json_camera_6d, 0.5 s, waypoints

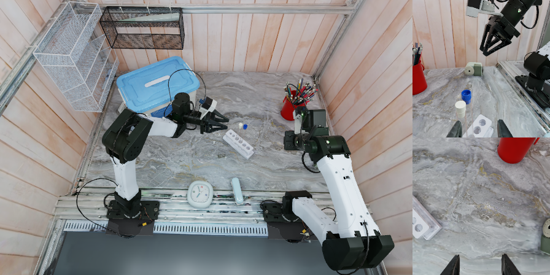R 316 5 802, 3 -8 100, 100 2 -3, 39. L 74 -54 842, 97 20 -11, -23 80 -55, 32. Camera 880, -1 -52 -86
{"right": {"position": [0.316, 0.005, 0.802], "rotation": [0.016, -0.997, -0.078, 0.999, 0.018, -0.029], "gripper": 0.039}, "left": {"position": [0.074, -0.054, 0.842], "rotation": [0.020, -0.559, -0.829, -0.233, 0.804, -0.548], "gripper": 0.032}}

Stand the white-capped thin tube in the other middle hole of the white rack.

{"right": {"position": [0.316, 0.005, 0.802], "rotation": [0.015, -0.997, -0.078, 0.999, 0.017, -0.029], "gripper": 0.039}, "left": {"position": [0.073, -0.057, 0.836], "rotation": [0.014, -0.551, -0.835, -0.224, 0.812, -0.540], "gripper": 0.033}}
